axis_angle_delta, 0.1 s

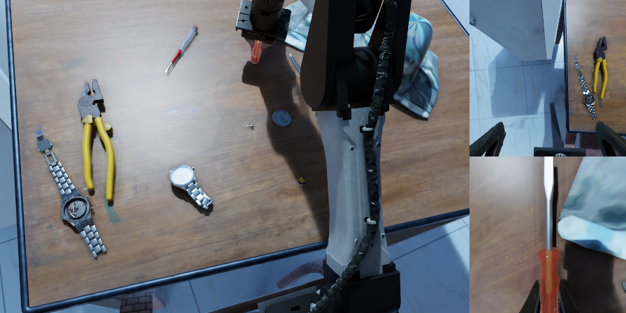R 542 -276 15, 21 -11 -97, -43 -90 1, 19. L 273 280 300, 44 2 -90, 4 -100 0, 93. Camera 41 -21 542, 41 -22 -89, -26 -96 12

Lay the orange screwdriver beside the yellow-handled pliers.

right position: -0.1 0.0 4.4; rotation: -0.01 -1.00 0.00 3.3; gripper: 0.0
left position: 0.0 0.0 0.0
